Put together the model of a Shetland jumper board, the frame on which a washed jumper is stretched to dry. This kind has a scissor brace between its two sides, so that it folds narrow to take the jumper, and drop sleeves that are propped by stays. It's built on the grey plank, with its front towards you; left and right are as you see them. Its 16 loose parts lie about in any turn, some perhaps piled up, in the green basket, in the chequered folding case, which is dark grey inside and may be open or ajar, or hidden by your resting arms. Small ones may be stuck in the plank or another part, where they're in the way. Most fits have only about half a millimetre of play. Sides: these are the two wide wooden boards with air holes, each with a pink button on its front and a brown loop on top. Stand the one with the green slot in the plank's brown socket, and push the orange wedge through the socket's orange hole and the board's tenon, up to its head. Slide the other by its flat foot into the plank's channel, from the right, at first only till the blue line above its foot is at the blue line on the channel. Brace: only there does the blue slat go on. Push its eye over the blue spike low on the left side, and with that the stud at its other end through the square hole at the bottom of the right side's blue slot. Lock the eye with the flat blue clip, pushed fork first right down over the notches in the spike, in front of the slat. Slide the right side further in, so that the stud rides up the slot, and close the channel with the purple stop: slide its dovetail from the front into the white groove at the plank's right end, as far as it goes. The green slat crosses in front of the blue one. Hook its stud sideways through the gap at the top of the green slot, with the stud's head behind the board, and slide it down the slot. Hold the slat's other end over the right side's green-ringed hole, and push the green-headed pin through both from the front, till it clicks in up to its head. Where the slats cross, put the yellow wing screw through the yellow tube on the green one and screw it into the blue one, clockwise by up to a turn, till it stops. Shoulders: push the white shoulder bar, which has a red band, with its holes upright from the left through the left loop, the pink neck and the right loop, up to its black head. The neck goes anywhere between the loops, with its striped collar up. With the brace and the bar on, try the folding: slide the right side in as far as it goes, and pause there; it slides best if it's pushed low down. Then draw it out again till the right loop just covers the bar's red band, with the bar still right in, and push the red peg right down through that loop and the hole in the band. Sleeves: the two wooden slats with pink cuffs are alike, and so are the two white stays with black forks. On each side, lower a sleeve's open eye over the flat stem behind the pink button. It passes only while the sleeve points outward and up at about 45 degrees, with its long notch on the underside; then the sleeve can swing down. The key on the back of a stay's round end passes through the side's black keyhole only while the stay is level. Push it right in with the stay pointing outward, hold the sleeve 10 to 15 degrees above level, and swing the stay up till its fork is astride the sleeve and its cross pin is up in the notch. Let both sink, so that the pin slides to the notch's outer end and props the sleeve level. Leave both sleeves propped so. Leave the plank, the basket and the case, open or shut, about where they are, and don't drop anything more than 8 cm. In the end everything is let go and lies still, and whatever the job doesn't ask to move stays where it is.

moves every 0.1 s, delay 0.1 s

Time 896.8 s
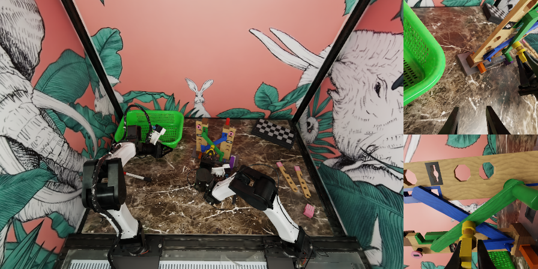C550 R512687379528500596482598505014 L461686379575554538564457436032

R499499504506498519504
R499499504503499510504
R499499504502499505500
R499499504
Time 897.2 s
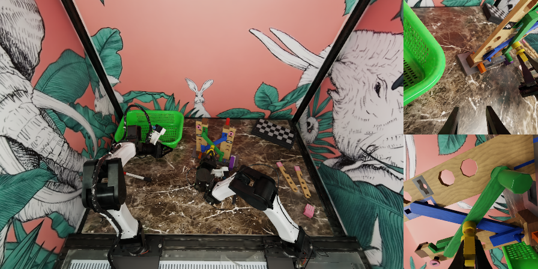C550 R512687379528500596460591511010 L461686379575554538564457436032

R498499504
R498499503
R498499503
R499500502
